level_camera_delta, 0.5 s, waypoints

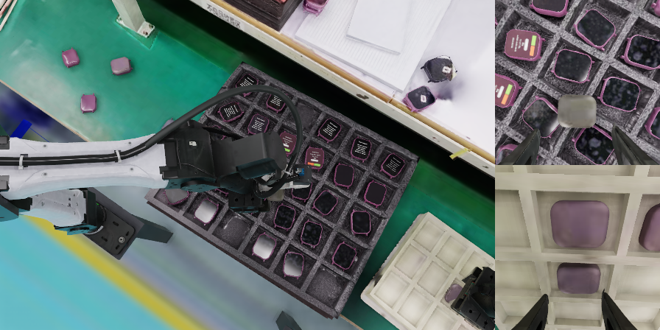R 439 787 -66, 1 100 1, -62 2 -79, 49. L 36 683 138, 47 88 0, -2 1 -100, 67. Camera 825, 0 97 25, 100 0 0

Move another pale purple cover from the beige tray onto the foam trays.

R501502498500500500499 L504494497499501498499
